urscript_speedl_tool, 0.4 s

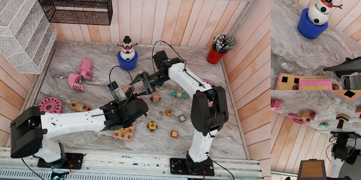R 9 687 400, -84 50 -20, 40 32 -86, 57. L -25 668 379, 2 39 92, 84 -50 19, 31. Camera 853, 2 86 50, 100 -2 0

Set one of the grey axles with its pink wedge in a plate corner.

speedl(in_tool([0.000, -0.001, 0.017, -0.02, 0.00, -0.02]), a=5) # right
rq_move(93) # right
speedl(in_tool([0.000, 0.000, 0.000, 0.00, 0.00, 0.00]), a=5) # left
rq_move(204) # left
